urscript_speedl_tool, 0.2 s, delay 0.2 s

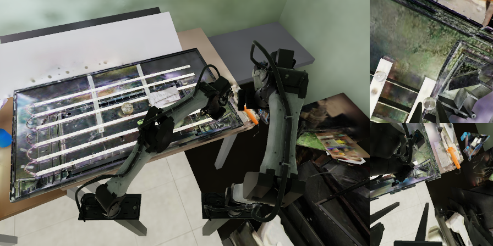R 246 584 448, 0 90 43, 100 -1 3, 92. L 164 840 577, 30 93 22, 68 -4 -73, 14. Camera 881, 2 85 53, 100 -2 0

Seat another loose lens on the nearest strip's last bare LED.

speedl(in_tool([0.000, 0.000, 0.000, 0.00, 0.00, 0.00]), a=5) # right
rq_move(0) # right
speedl(in_tool([-0.003, 0.002, 0.015, 0.00, 0.01, 0.00]), a=5) # left
rq_move(227) # left
